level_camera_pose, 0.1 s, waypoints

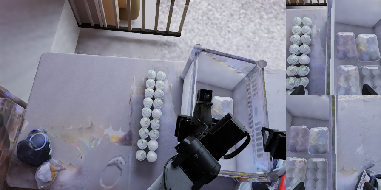R 391 632 129, 3 76 65, 99 6 -11, 70. L 163 635 169, 12 76 64, 99 -4 -14, 70. Camera 895, 1 93 36, 100 -2 0
R598658282503576565599506489070 L541659292512576564599496486070

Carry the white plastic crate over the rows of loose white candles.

R598665285502576565599506489070 L540665295512576563599496486070
